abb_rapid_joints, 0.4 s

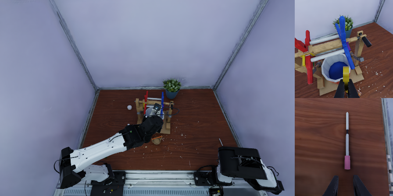R joints -101 72 26 -52 -40 -110, 81 -448 42, 65 -2 -76, 8 -99 9, 27. L joints -63 76 69 -28 -35 -18, 260 16 292, 82 -33 -46, -40 -92 -6, 8. Camera -104 50 895, 64 3 -77, 1 -100 -3
T_ROB_R: MoveAbsJ [-101.4,71.7,26.5,-51.9,-39.7,-109.9], vmax, fine, tool0;
T_ROB_R: g_MoveTo 26.9;
T_ROB_L: MoveAbsJ [-62.6,76.2,68.9,-27.9,-35.2,-17.8], vmax, fine, tool0;
T_ROB_L: g_MoveTo 7.6;

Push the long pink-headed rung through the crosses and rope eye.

T_ROB_R: MoveAbsJ [-101.7,71.9,26.7,-51.8,-42.9,-110.4], vmax, fine, tool0;
T_ROB_R: g_MoveTo 27.0;
T_ROB_L: MoveAbsJ [-63.2,79.3,71.1,-30.8,-46.8,-28.9], vmax, fine, tool0;
T_ROB_L: g_MoveTo 0.0;
